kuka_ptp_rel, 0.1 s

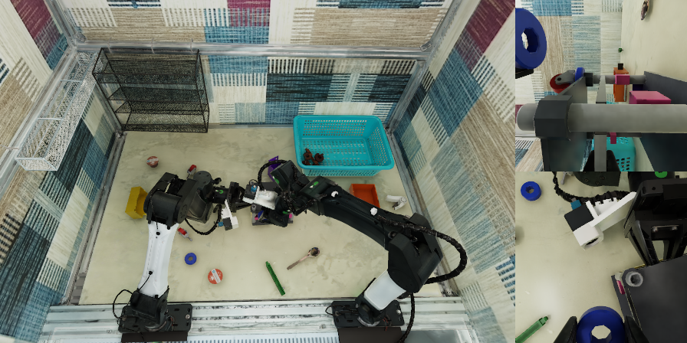R joints 42 90 69 -39 -17 -29, 257 -7 147, 14 54 -83, 97 -25 0, 37. L joints -19 135 57 80 82 90, 342 16 81, -18 -98 0, 1 -1 -100, 6. Camera -168 33 982, 57 -3 -82, -2 -100 1

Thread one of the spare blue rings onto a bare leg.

R: PTP_REL {A1 -0.71, A2 0.45, A3 0.16, A4 0.19, A5 -0.54, A6 -0.69}
R: GRIP(30.0)
L: GRIP(0.0)
